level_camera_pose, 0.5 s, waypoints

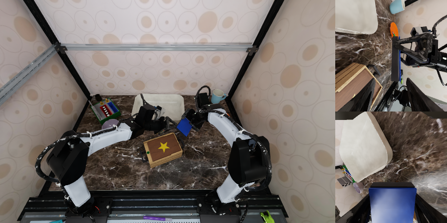R 123 650 456, -35 87 35, 73 49 -48, 76. L 31 623 406, 84 48 25, 52 -85 -12, 61. Camera 795, 1 77 64, 100 -1 0
R531663364465587535573549452076 L508656351584548525552415488061

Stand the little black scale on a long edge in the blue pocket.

R531663364465587535573549452064 L508653352585546526550415485062
